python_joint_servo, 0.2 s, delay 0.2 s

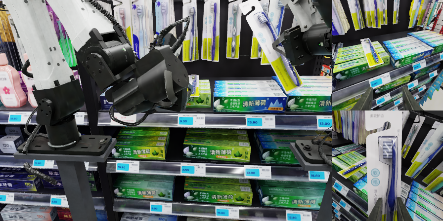R joints 100 15 23 -48 73 22, 142 -181 200, 91 38 -18, 42 -86 29, 20. L joints -107 80 24 -2 -76 -58, 89 42 112, 89 -41 -20, -42 -91 1, 42. Camera -427 1 281, 91 14 -40, 13 -99 -5
right.servo_j([1.745, 0.264, 0.396, -0.833, 1.283, 0.376])
right.gripper.move(0.020)
left.servo_j([-1.876, 1.393, 0.413, -0.033, -1.333, -1.004])
left.gripper.move(0.042)

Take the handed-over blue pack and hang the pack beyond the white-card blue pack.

right.servo_j([1.818, 0.150, 0.384, -0.732, 1.393, 0.259])
right.gripper.move(0.008)
left.servo_j([-1.875, 1.399, 0.423, -0.046, -1.339, -1.002])
